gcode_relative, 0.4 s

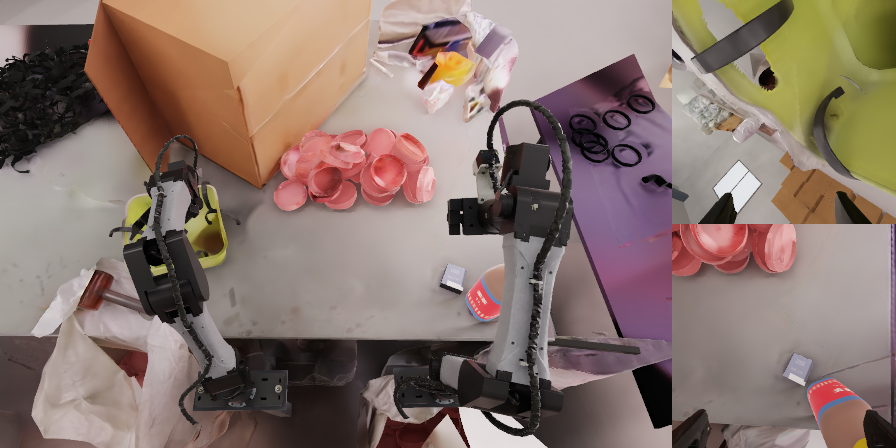R 271 -268 319, 48 2 -88, 3 -100 -1, 93. L 308 458 155, -25 76 -60, -41 -65 -64, 59. Camera -100 -12 974, 48 2 -88, -1 -100 -2

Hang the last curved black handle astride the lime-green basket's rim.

T2 G91 G1 X-28.3 Y-92.9 Z12.5 A0.4 B-1.1 C-17.8 S60.1
